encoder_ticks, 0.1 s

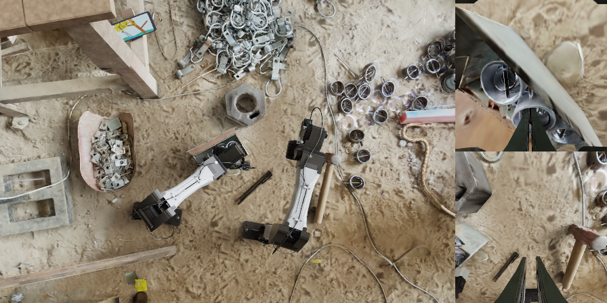R joints -7 97 89 -71 -2 -7, 349 -268 167, 20 0 -98, 0 -100 0, 16. L joints -43 101 69 -48 -10 51, 279 9 59, 25 0 -97, -97 5 -25, 5. Camera 215 -27 1444, 6 1 -100, 17 -99 0
1969,3152,3064,1241,2028,1971,16,1560,3193,2835,1507,1938,2629,5

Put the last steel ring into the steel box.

1969,3152,3064,1241,2028,1971,18,1562,3196,2833,1511,1941,2629,0
